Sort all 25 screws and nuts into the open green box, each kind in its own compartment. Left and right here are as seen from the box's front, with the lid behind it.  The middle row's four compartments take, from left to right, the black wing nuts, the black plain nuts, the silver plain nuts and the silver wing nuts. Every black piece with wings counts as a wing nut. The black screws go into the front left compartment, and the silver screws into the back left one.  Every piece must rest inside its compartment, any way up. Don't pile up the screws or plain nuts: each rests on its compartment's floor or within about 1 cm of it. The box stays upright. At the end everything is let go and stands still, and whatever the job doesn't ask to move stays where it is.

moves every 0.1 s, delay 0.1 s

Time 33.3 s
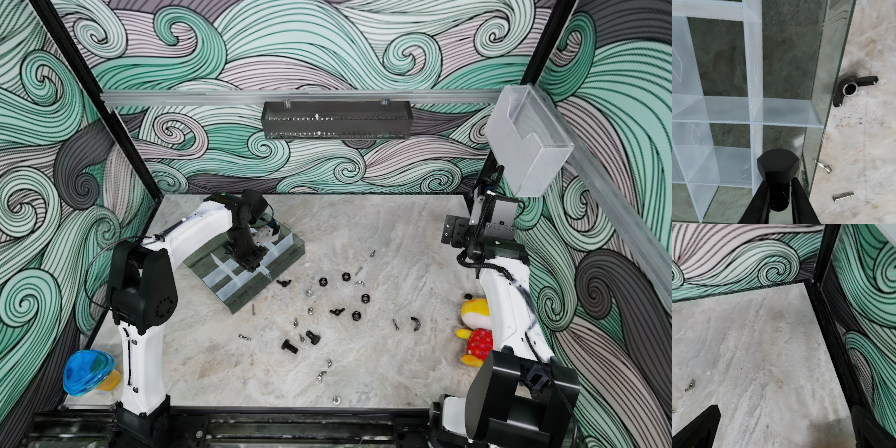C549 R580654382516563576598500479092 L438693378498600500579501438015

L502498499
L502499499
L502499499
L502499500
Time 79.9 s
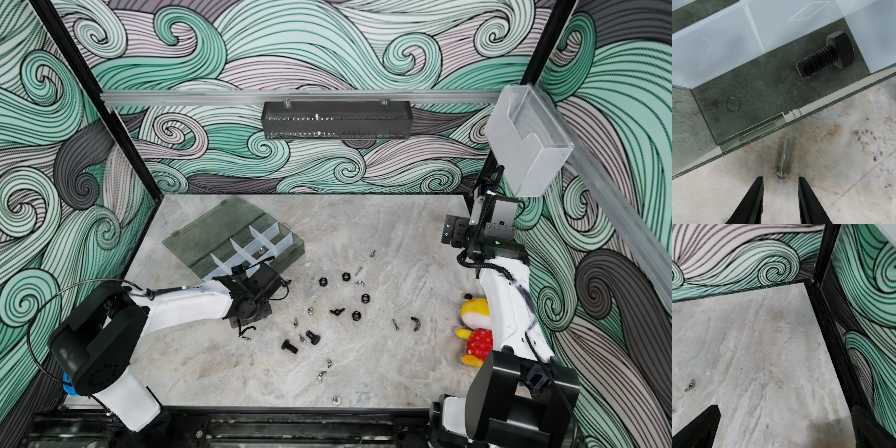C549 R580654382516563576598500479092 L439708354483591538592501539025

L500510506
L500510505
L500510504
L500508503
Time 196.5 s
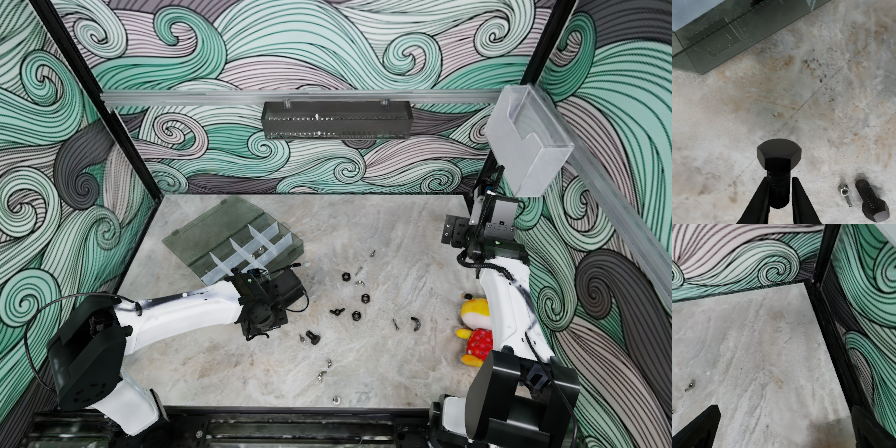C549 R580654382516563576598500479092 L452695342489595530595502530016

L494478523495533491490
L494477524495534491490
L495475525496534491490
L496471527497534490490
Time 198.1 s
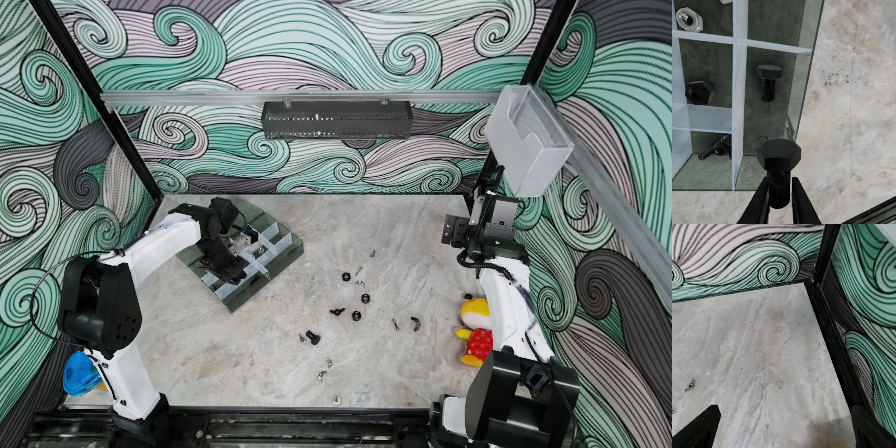C549 R580654382516563576598500479092 L429690366512599498581489443016

L507500511503505494490
L507500512503505494490
L507501512503504494490
L507499512504503493490
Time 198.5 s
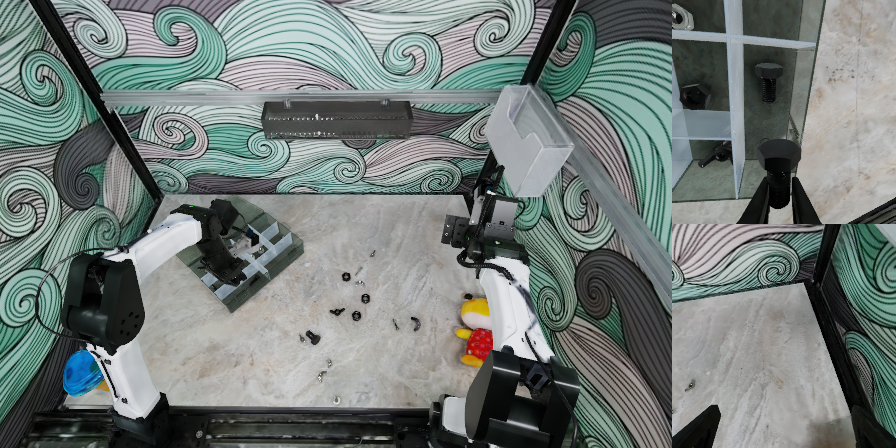C549 R580654382516563576598500479092 L429693366511599496579488440016

L508496512504502493490
L509494511504501493490
L509494509503501494490
L509494509503500494490
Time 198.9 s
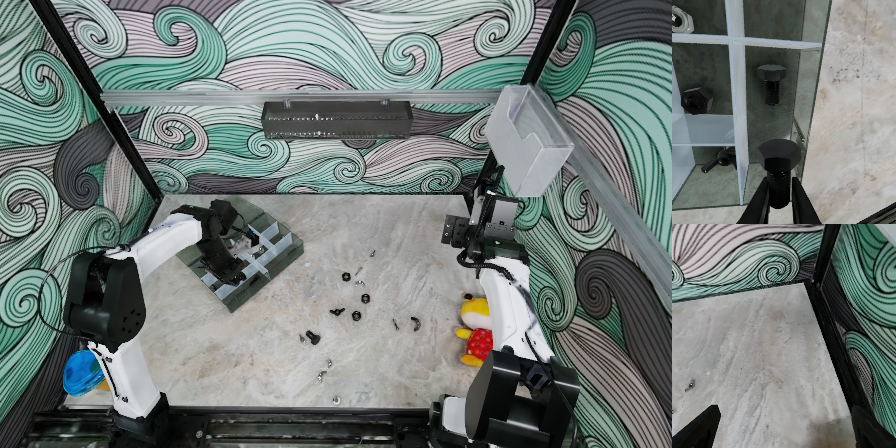C549 R580654382516563576598500479092 L428694367512599496578488438016

L509494509504500494490
L509493509504500494490
L509493509504500494490
L509493508503500494490
L509493508503500494490
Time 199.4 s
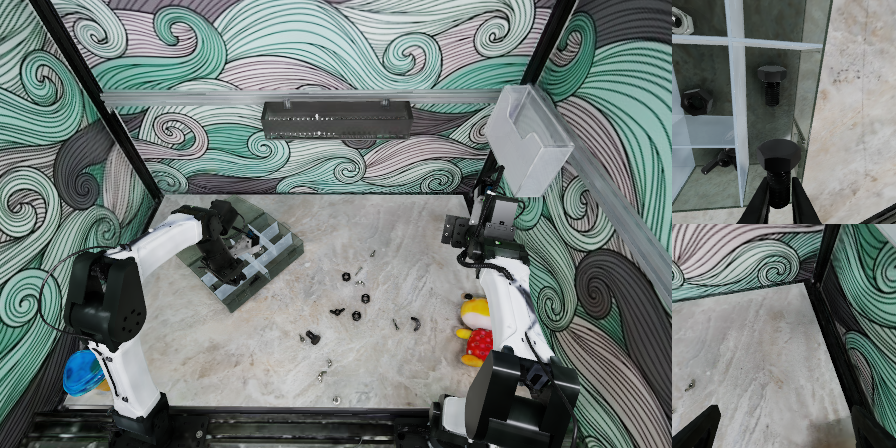C549 R580654382516563576598500479092 L428694367512599496578488438016

L509493508503500494490
L509493508503500494490
L509493508503500494490
L508493508503500494490
L506494508503500495490
L504495506503500497490
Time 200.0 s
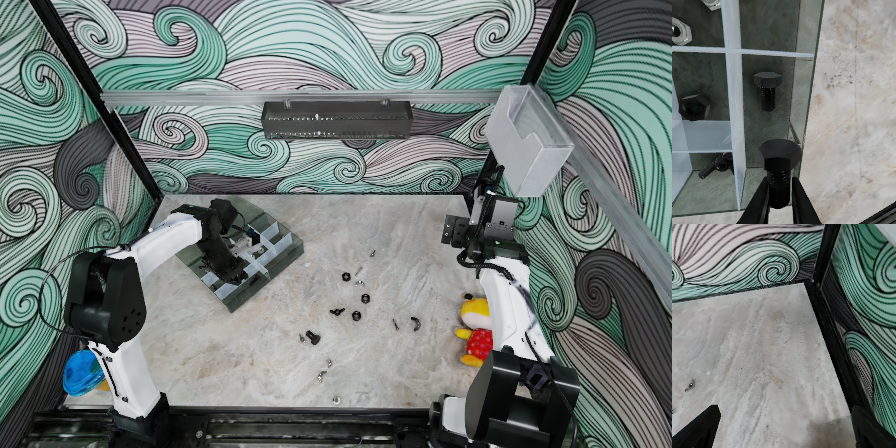C549 R580654382516563576598500479092 L430693368516599497577486438016

L503497504
L502497503
L502497502
L502497502
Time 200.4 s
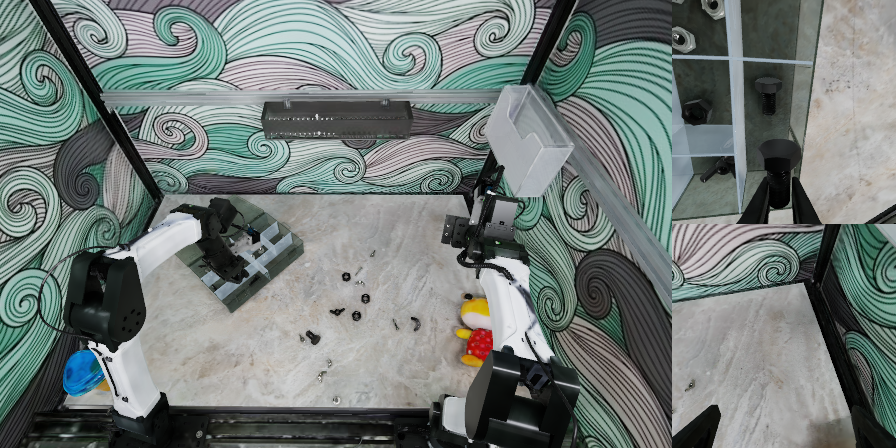C549 R580654382516563576598500479092 L430693369516599498577486438016

L502497502
L502497502
L502497502
L502497502
L501497502
L501497501
L501497501
L501497501
L500507502
L500514502
L499520502
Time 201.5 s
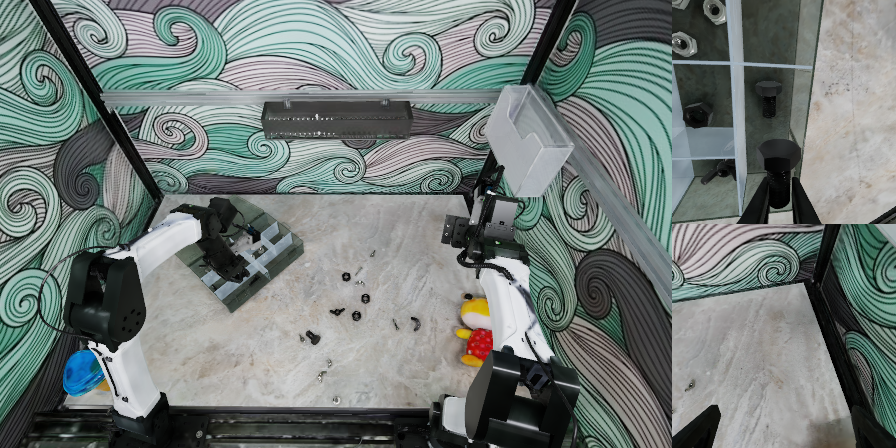C549 R580654382516563576598500479092 L431693370517598500577486438016

L498524499
L498523499
L498520499
L498518499
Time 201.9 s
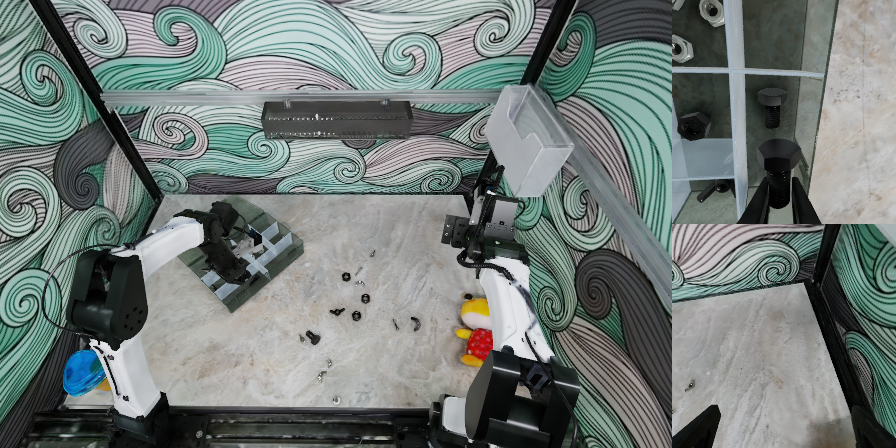C549 R580654382516563576598500479092 L431698371517598500577486438016

L497517498
L497517497
L497517496
L498515496
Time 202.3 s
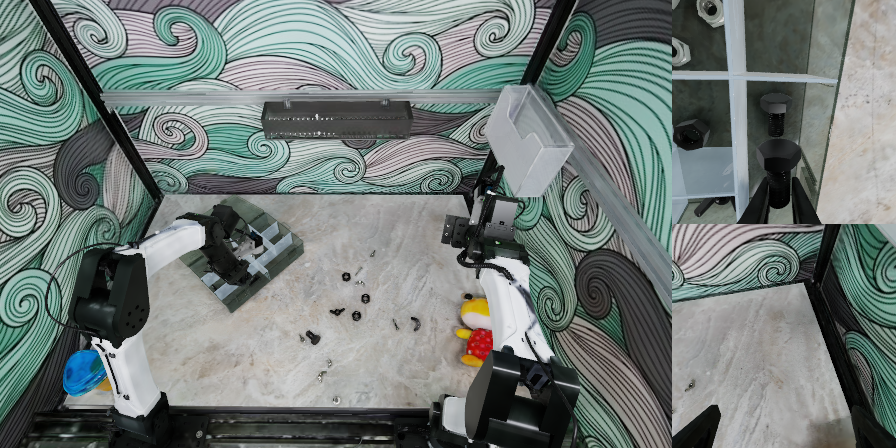C549 R580654382516563576598500479092 L431701371518598501577487438016

L498512496
L498509496
L498508495
L497508494
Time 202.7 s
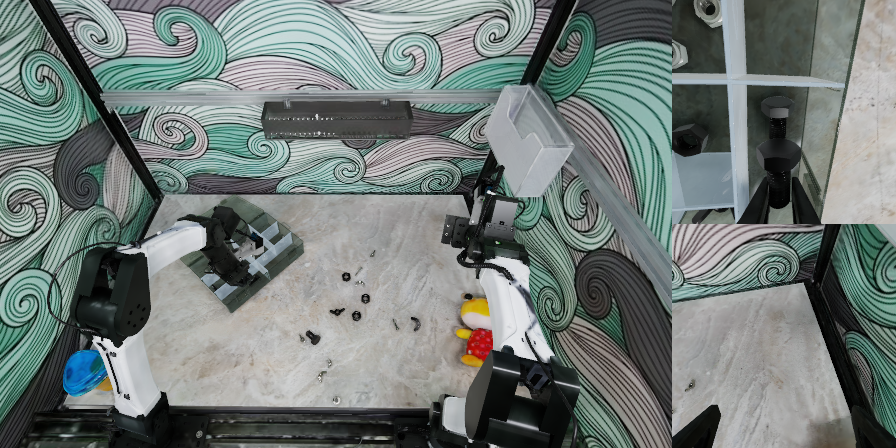C549 R580654382516563576598500479092 L431702372518598501577487438016

L497508494497501501490
L497508494497501501490
L497508494497500501490
L497508494497500501490
L497507494
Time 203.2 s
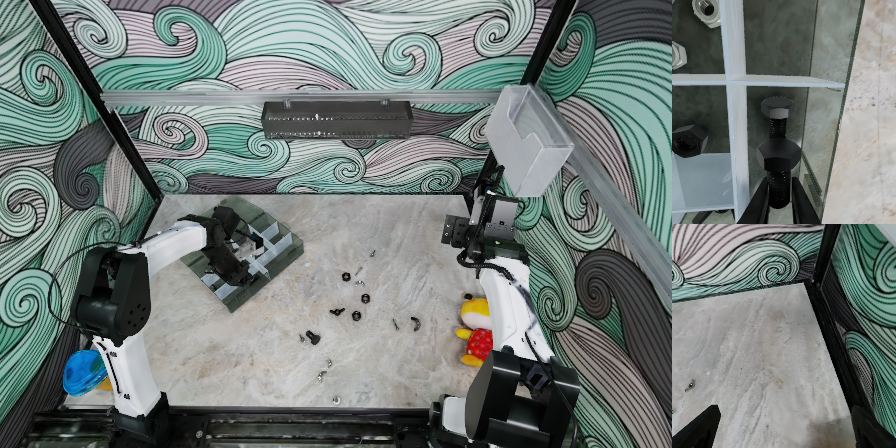C549 R580654382516563576598500479092 L431702372518598501577487437016

L497507494
L497508494497500501490
L497507494
L497507494
L497507494
L497507494
L497507494
L498507494
L498506495
L499503497
L499501498
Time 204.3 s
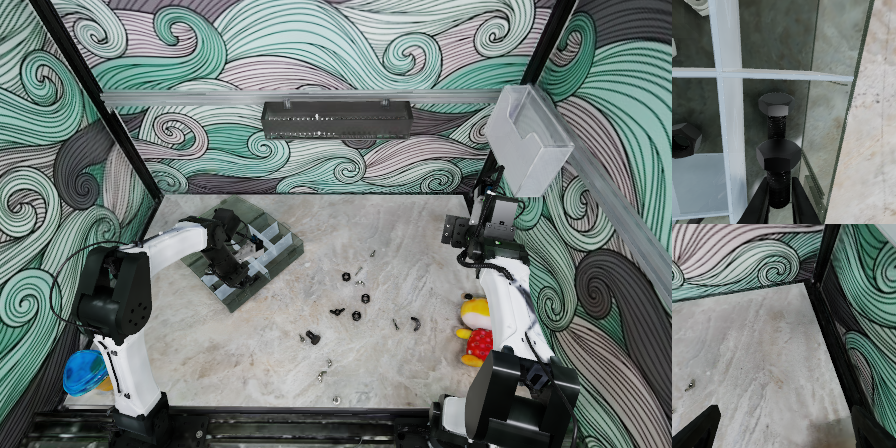C549 R580654382516563576598500479092 L430704371517598499577486438016

L499501498
L499501498
L499501498
L499501498
L499501498
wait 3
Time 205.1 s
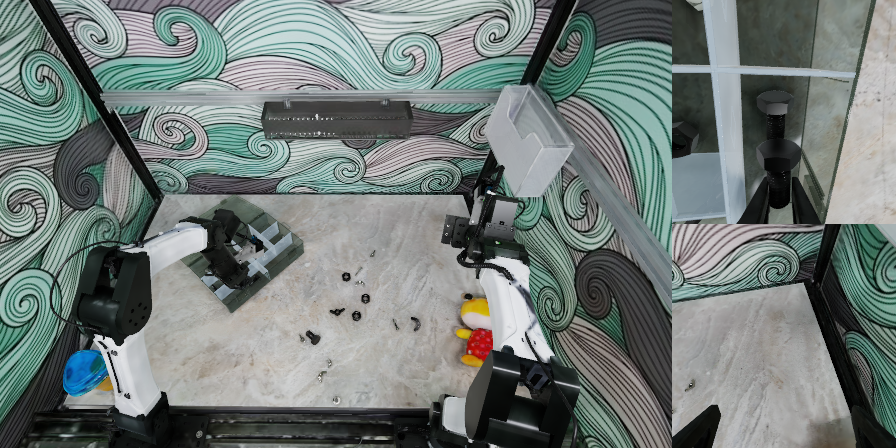C549 R580654382516563576598500479092 L430704370517599498577486438016

hold
L500500500500500500514
L500500500500500500508
L500500500500500500506
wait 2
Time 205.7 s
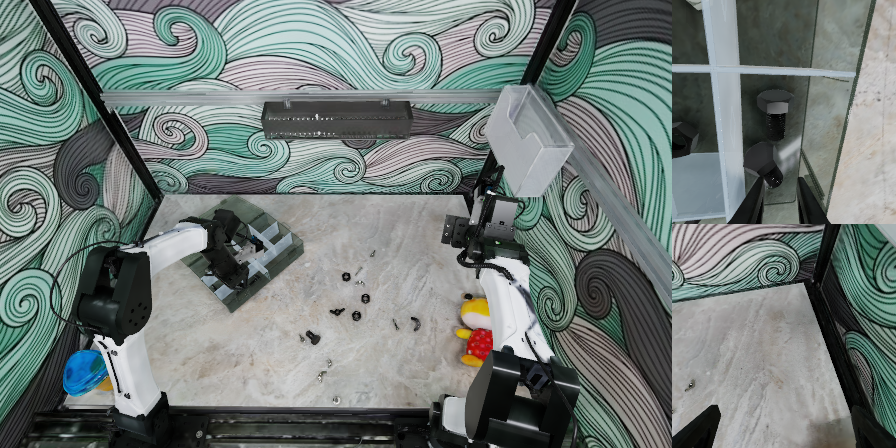C549 R580654382516563576598500479092 L430704370517599498577486438023

hold
hold
L500488500
L500475500
L501455501
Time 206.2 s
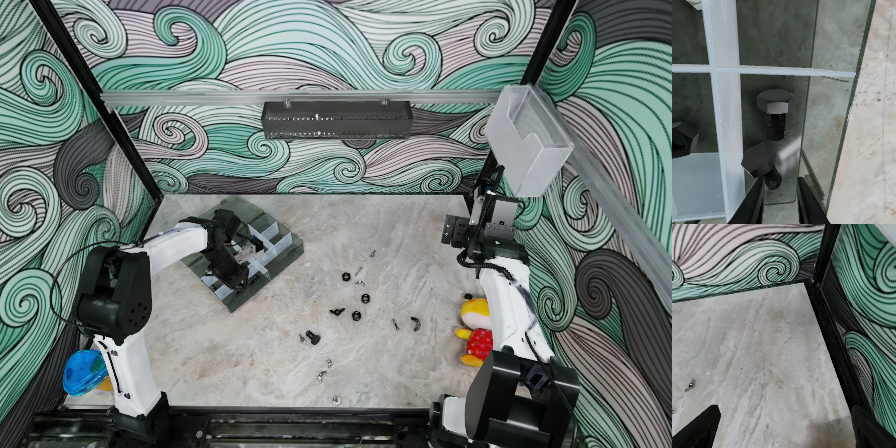C549 R580654382516563576598500479092 L430704370517599498577485438023

L503437503
L517444498504504500500
L531459489504508500500
L537476483502510501500
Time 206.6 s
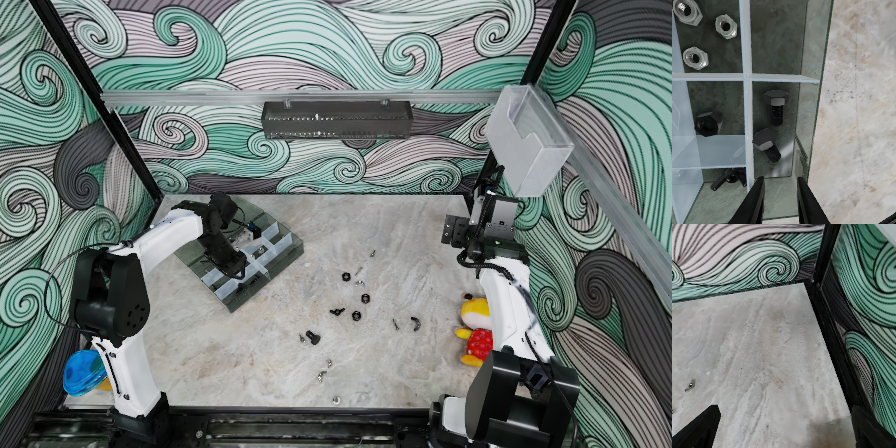C549 R580654382516563576598500479092 L432691372517598500576486436023

L543487483502511502514
L542490489505509501514
L541493493506508501509
L542494494507508501500
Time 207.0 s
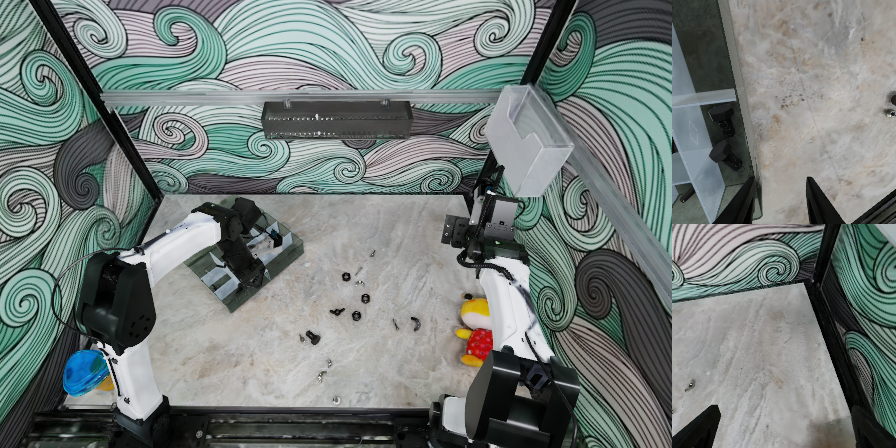C549 R580654382516563576598500479092 L447690364516599496565487425037

L543496496507508500500
L544497498507508500500
L546499499507508500500
L547501499507509500500
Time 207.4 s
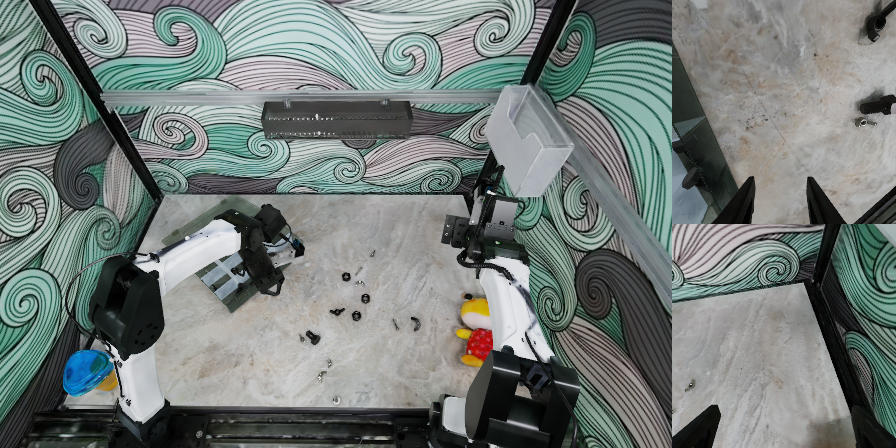C549 R580654382516563576598500479092 L458690360515599497557489418037

L546501498507509500500
L547500498507509499500
L547499498507508499500
L547499498507508498500
